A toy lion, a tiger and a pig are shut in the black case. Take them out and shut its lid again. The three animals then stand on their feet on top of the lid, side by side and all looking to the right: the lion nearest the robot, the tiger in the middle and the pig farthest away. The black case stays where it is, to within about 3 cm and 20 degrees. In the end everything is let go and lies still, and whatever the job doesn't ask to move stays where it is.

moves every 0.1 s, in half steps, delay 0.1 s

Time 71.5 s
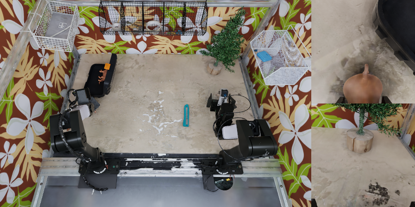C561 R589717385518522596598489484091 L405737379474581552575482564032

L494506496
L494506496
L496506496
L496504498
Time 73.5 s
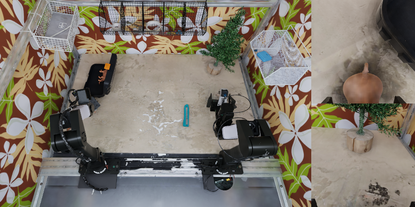C561 R589717385518522596598489484091 L404738379472581551574484565056

hold
hold
L500480502
L500462502502500500500
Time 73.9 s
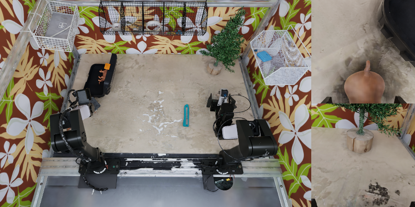C561 R589717385518522596598489484091 L404739378473582551574484565056

L500446500
L500430504
L504424494
L514430479
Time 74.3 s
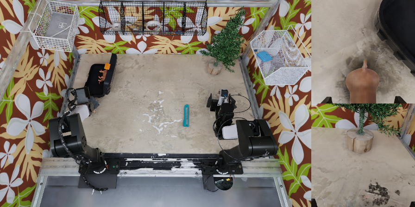C561 R589717385518522596598489484091 L404731378472581552574483565056

L525436456
L532438442
L526458454
L513482467494496500500
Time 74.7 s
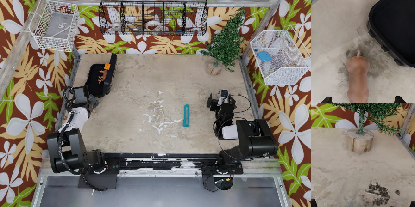C561 R589717385518522596598489484091 L408721373473579555576482563056

L502504478492494499500
L499506486492494499500
L499504490
L500502494
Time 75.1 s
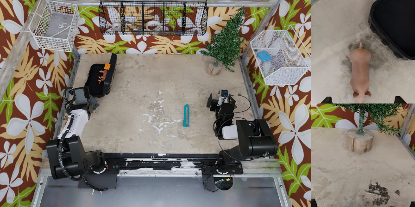C561 R589717385518522596598489484091 L409721370472581552575484565056

hold
hold
L498496502
L498494504
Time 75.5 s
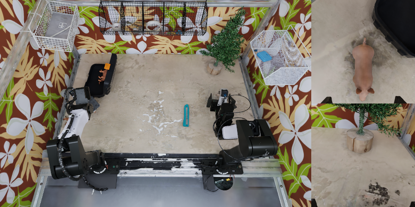C561 R589717385518522596598489484091 L409722369472582551574485566056

L498494504
L500492504
L500494504
L498494504
L500496504
L500496502
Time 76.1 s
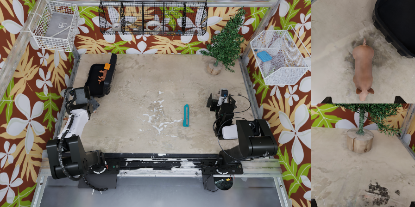C561 R589717385518522596598489484091 L409722370472581551574485566056

hold
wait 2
L502490528500516498500
L504482556500530498500
L508480579498544498500
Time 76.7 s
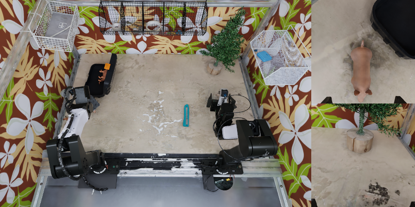C561 R589717385518522596598489484091 L408720373474581552576484563056

L510486583496552498500
L514494583496558496482
L516498581496560496482
L520506580496560496490
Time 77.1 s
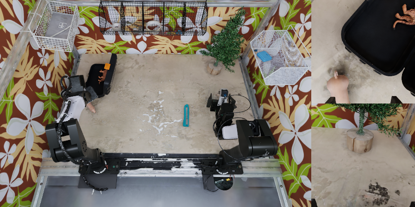C561 R589717385518522596598489484091 L408717388486582555588484545040

L522510576496562496500
L522516576496562496500
L520520574494560496500
L520528574494560496500
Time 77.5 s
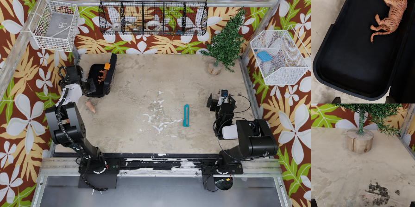C561 R589717385518522596598489484091 L409718402502583556596484521039

L521532570494560494500
L521538562494554494500
L522536550494546494500
L523532536496538494500
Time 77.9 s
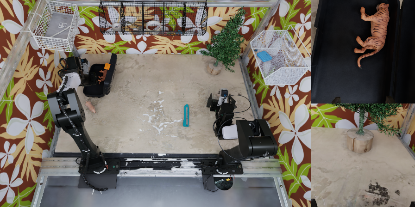C561 R589717385518522596598489484091 L410723415515584552599483499039

L520526522496528494500
L521522516496520494500
L523520516496514494500
L523518518498510494500
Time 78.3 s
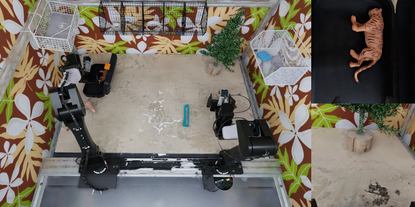C561 R589717385518522596598489484091 L410724419519584550598483491039

L521520516498510494500
L523520514496508494500
L521518514498508494500
L519518513496506494500
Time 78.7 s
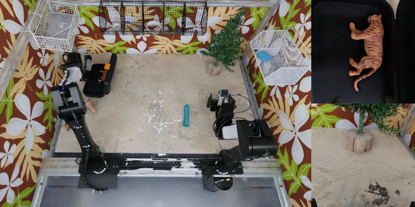C561 R589717385518522596598489484091 L411725422520584550598483490039

L519518510496506494500
L517516507496506494500
L516516499496506494500
L514516497496504494500
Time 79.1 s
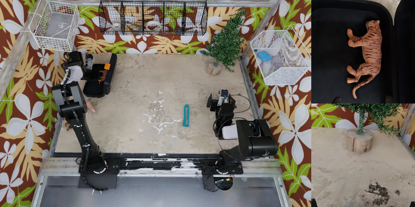C561 R589717385518522596598489484091 L412726424520584550598483489039

L514516497496504494500
L514516497496504494500
L514516497496504494500
L512514497496504494500
L510508497498504494500
L506502496
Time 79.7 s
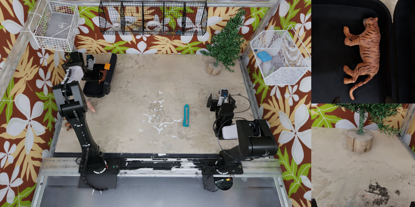C561 R589717385518522596598489484091 L413728424522585548597481488039

hold
hold
hold
hold
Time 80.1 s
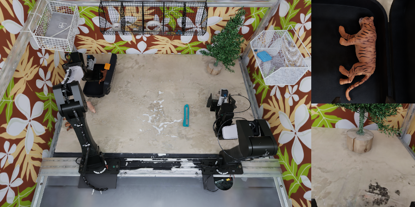C561 R589717385518522596598489484091 L414728424524584549597480487039

hold
L502508520
L509516545498498502500
L510526559
L514534555
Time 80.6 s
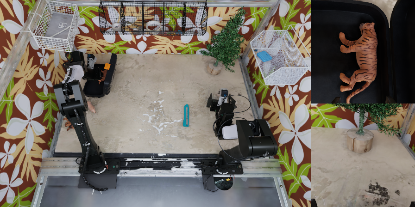C561 R589717385518522596598489484091 L415729430524584549597480486039

L508528531496494502500
L500526522496494502500
L498522520498494502500
L498522522500494502500
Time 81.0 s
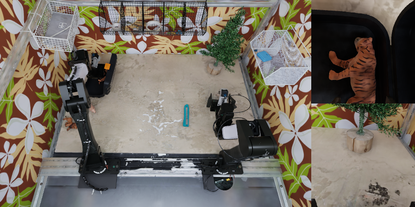C561 R589717385518522596598489484091 L417734434525584548597479486039

L501522518500494502500
L499518518500494502500
L496514522502494504500
L496512524504494504500
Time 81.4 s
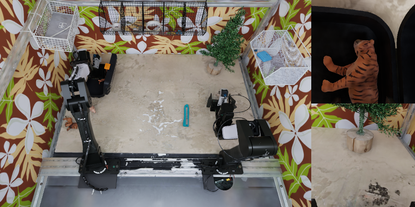C561 R589717385518522596598489484091 L418737434526585546597478487039

L496516522504494504500
L496514520504496504500
L495510518502496504500
L493508514502494502500
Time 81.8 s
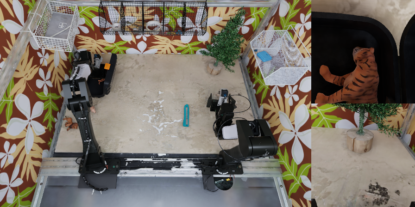C561 R589717385518522596598489484091 L419739436525585547597479486039

L493506512502494502500
L493506508
L493506508
L493506508
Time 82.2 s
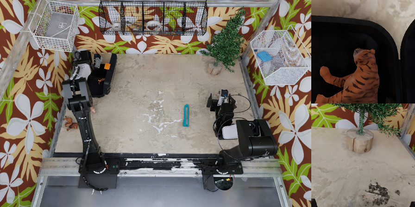C561 R589717385518522596598489484091 L418739436525584547597479487039

L493506508
L496506506
L498506502
L498506500
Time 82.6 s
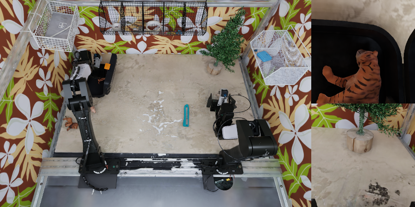C561 R589717385518522596598489484091 L418739438523584549597480488039

L500506498
L500506498
L500506498
L500506498
L500506498
L500506498
L500506498
L500506498
L500506498
L500504498
L500504498
L500504498
L500504498
L500504498498500500475
L500504498498500500475
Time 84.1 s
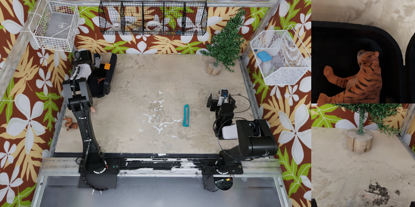C561 R589717385518522596598489484091 L417739438523584549597480489034

L502504496498502500481
L502504496498502500481
L502504496498502500481
L502490496
L500476494
L498462480502500498490
L495448465506500498490
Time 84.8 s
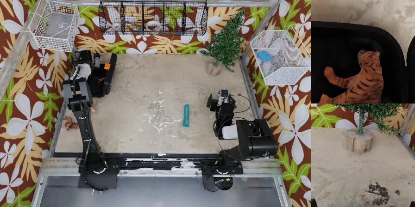C561 R589717385518522596598489484091 L417739438523584549597480489034

L490436447512502499490
L487420435516502497490
L477406438524502498490
L474398452532502498490
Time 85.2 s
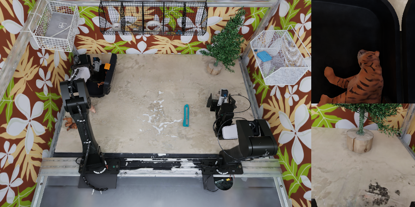C561 R589717385518522596598489484091 L417739426524585546597478491033

L478390472536504501490
L483392487538506501490
L488400493536508503490
L491410491532508502490
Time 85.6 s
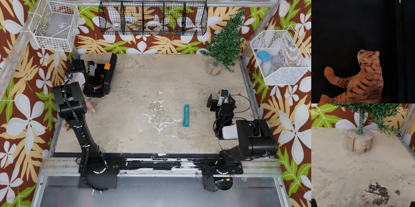C561 R589717385518522596598489484091 L414734419523582553597478490033

L490418493528506502490
L492418495526506502490
L492418497526506502490
L492420495526506502490
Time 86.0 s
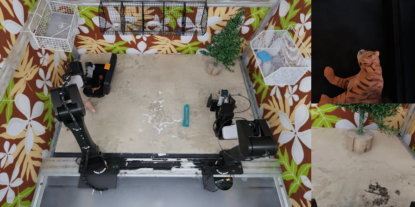C561 R589717385518522596598489484091 L412732416524580555597478489033

L492420495526506502490
L494422498524506502490
L496424502524506502490
L498428506522506502490
